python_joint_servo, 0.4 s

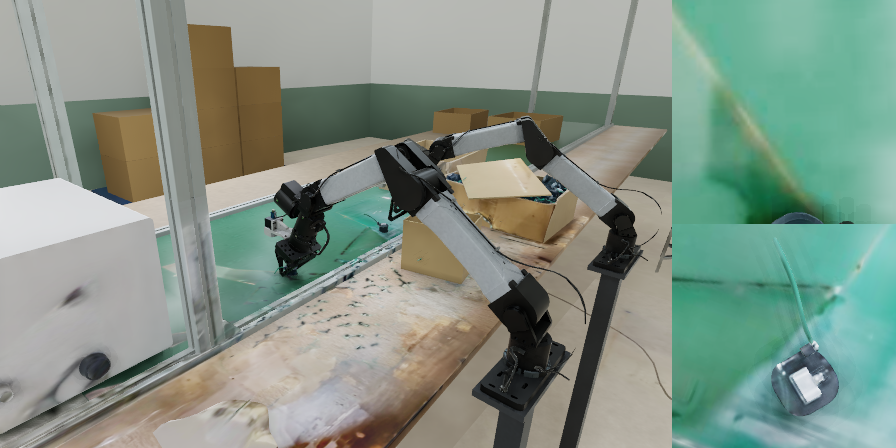R joints 23 144 127 -43 -1 -1, 559 -67 68, 46 21 -86, 41 -91 -1, 75. L joints 3 142 113 -34 0 0, 583 341 17, 46 2 -89, 5 -100 0, 39. Camera -184 967 513, 65 -67 -36, -72 -69 0
right.servo_j([0.407, 2.508, 2.224, -0.753, -0.012, -0.019])
right.gripper.move(0.075)
left.servo_j([0.056, 2.471, 1.975, -0.594, 0.003, -0.005])
left.gripper.move(0.039)

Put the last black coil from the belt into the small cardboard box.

right.servo_j([0.395, 2.510, 2.238, -0.741, -0.002, -0.003])
right.gripper.move(0.076)
left.servo_j([0.057, 2.376, 1.940, -0.660, 0.005, -0.005])
left.gripper.move(0.023)
